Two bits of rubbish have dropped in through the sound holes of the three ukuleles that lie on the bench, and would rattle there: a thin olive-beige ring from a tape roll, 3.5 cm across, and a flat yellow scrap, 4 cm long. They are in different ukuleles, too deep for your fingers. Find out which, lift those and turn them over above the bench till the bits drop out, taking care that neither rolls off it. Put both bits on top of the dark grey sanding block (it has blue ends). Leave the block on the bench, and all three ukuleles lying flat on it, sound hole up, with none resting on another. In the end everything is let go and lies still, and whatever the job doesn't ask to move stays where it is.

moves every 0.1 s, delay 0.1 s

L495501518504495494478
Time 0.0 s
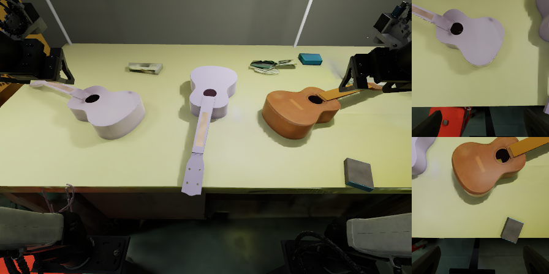C550 R587568340500589546600501499094 L414566345501587549600500498094

L491501537508490489478
L483505558512485482489
L477507572515481477500
L472508576517479473500
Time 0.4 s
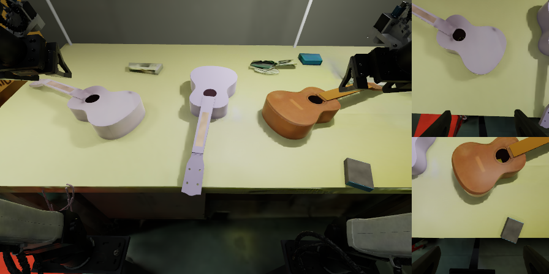C550 R587568340500589546600501499094 L409569357504584554599489511073

L470505577519479472500
L466505574521480471500
L462505572521480471500
L457507567521481470500
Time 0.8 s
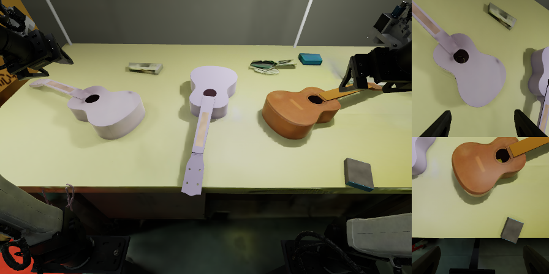C550 R587568340500589546600501499094 L399575375509576564589465529073

L454509565522483469500
L451512558522485469500
L448514553522486469500
L446517545521488469500
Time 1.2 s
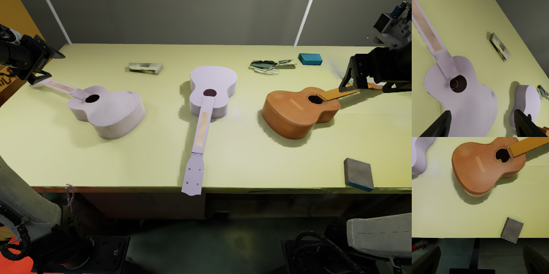C550 R587568340500589546600501499094 L383584393513562577567437539073

L445520540522490469500
L446526531521492469500
L447531524520494470500
L452537516519497472500
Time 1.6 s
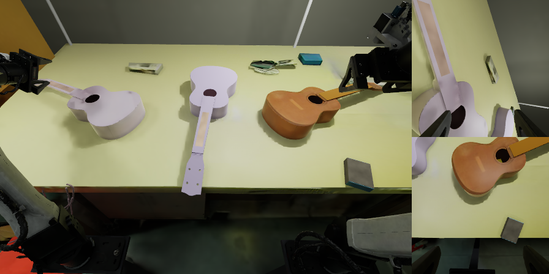C550 R587568340500589546600501499094 L364597403516545588536415537073

L457540510518498474500
L471542508516501479500
L482543508514502484500
L497531514512503492500
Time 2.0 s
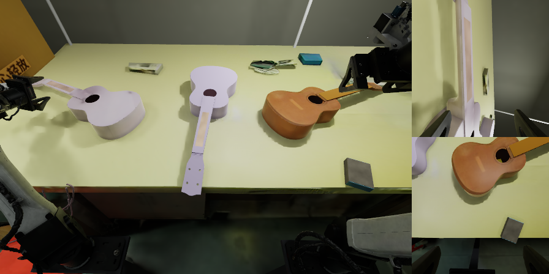C550 R587568340500589546600501499094 L350615406519530593509405529073

L505521519510503498500
L508509517508503502500
L508504515506503503500
L506504509504503502500
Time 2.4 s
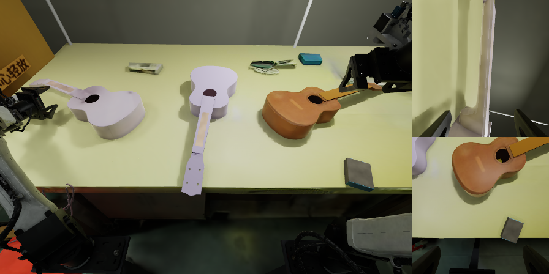C550 R587568340500589546600501499094 L349625408520524595503403524073

L502507504502502501500
L499506502
L499505502
L500504502
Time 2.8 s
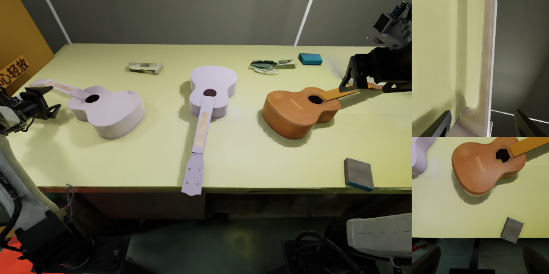C550 R587568340500589546600501499094 L350626409521524595503403524073

L500503502
L500503502
L500503502
L500503502
L500503502
L500503502
hold
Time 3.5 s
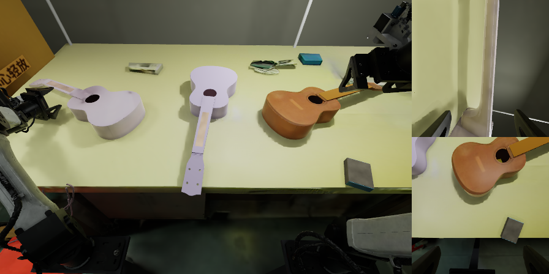C550 R587568340500589546600501499094 L350628409522524595503403524073

L500497502
L500494502
L500494502
L500494502
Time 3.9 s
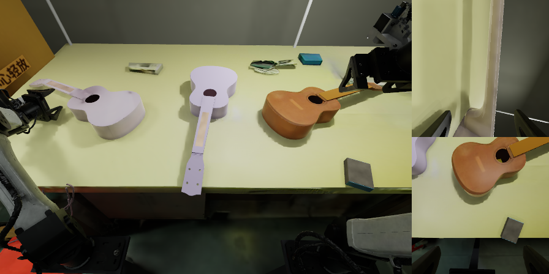C550 R587568340500589546600501499094 L350629409522524595503403524073

L500494502
L501476503504502501500
L502457504506504502500
L502459504505503502500
L501464502504502502500
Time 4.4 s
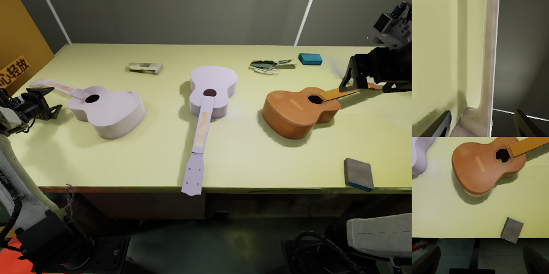C550 R587568340500589546600501499094 L351626410523522595504402522073

L503481507501500501500
L505493512499498500500
L508492521500498501500
L511494527501498502500
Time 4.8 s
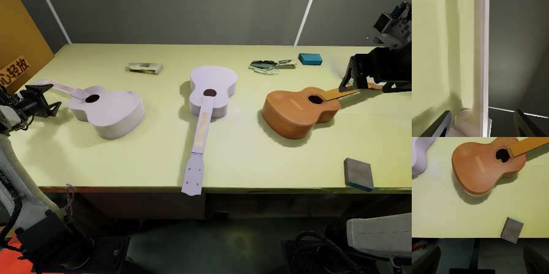C550 R587568340500589546600501499094 L351624412524521595505402520073

L512501530
L510509529499497500500
L508515526497496498500
L506516524496495497500
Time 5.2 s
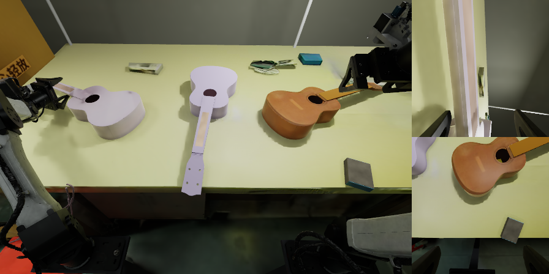C550 R587568340500589546600501499094 L357623421527519595507402518073

L504511519496495497500
L502508515496495498500
L497510506496495498500
L493514500495495498500
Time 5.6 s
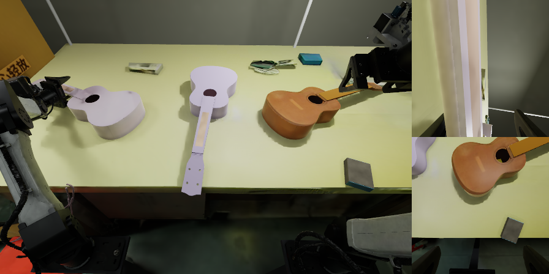C550 R587568340500589546600501499094 L360625426526519595506402518073

L493515498495495498460
L494514498496496498460
L496512499496496498460
L496508499497496499466
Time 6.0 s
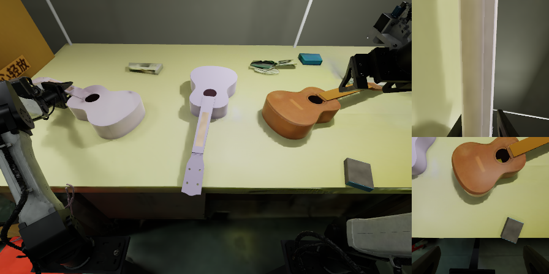C550 R587568340500589546600501499094 L360627427525521595506402520029

L496504499497496499475
L495503499497497499477
L496504499497497499477
L496504499497497499477
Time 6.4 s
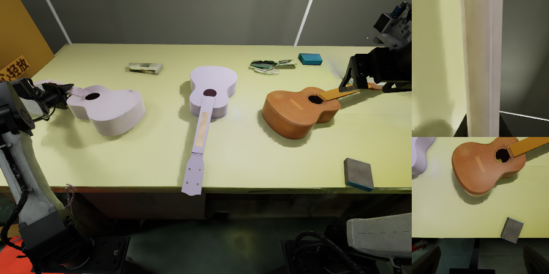C550 R587568340500589546600501499094 L360628427525521595505402520024

L496504499497497499490
L496504499497497499490
L496504499497497499490
L496504499497497499490
L496503500497497499490
L497504500497497499490
L498503500497497499490
L497503499497497499490
L497504499497497499490
L496504499497497499490
L497503499497497499490
L496503499497497499490
L497504499497497499490
L495476499500497500490
L494449500503497500490
L496416498506500498490
L498383497509502497490
L507364503512501503478
L516356507514500509480
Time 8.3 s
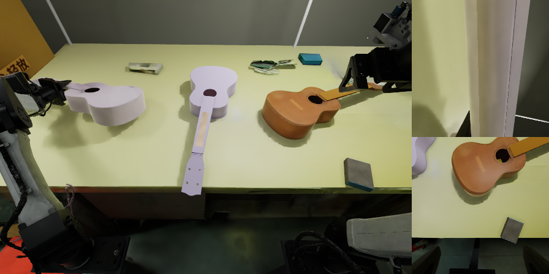C550 R587568340500589546600501499094 L359620427525521595504402521021

L533365513514500515480
L545381518513500519480
L559393519512500522490
L562399516512499524490
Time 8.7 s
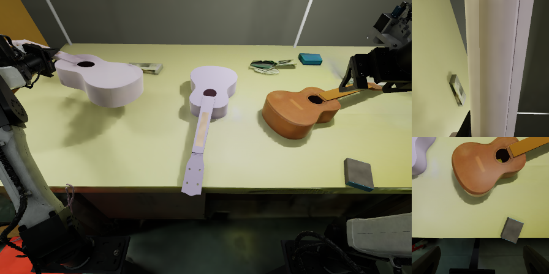C550 R587568340500589546600501499094 L369588434523513596523403508021

L558395505512497525490
L551384496514496526490
L549375487517495528490
L550371481518495530490
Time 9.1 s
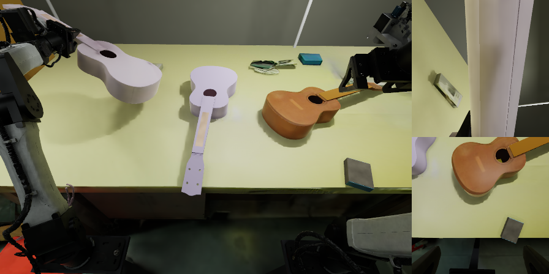C550 R587568340500589546600501499094 L386576440523516596542410505021

L553376475518494531490
L558383471517495531490
L560393466516495532490
L559398462515495532490
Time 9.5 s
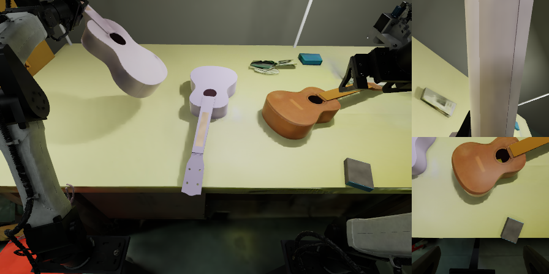C550 R587568340500589546600501499094 L404553439520513597567426496021

L557407457513495533490
L557412454512495533490
L556424450509495534490
L555433449507495535490
